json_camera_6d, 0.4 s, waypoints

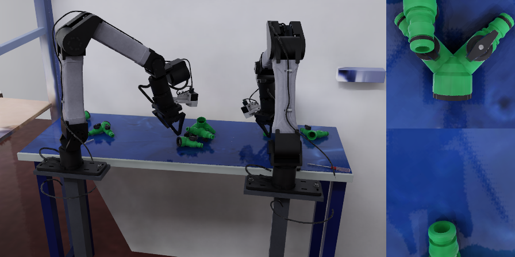R 282 10 1470, 18 88 44, 65 -45 62, 43. L -66 -3 1374, 24 82 52, 50 35 -79, 67. Camera 610, 0 -92 -39
{"right": {"position": [0.282, 0.010, 1.470], "rotation": [-0.740, -0.176, 0.649, 0.648, -0.447, 0.617], "gripper": 0.043}, "left": {"position": [-0.066, -0.003, 1.374], "rotation": [0.832, -0.446, 0.329, 0.501, 0.352, -0.790], "gripper": 0.067}}

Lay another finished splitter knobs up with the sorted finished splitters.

{"right": {"position": [0.274, -0.073, 1.427], "rotation": [-0.741, -0.176, 0.648, 0.646, -0.446, 0.619], "gripper": 0.044}, "left": {"position": [-0.044, 0.041, 1.407], "rotation": [0.827, -0.483, 0.287, 0.485, 0.357, -0.798], "gripper": 0.067}}
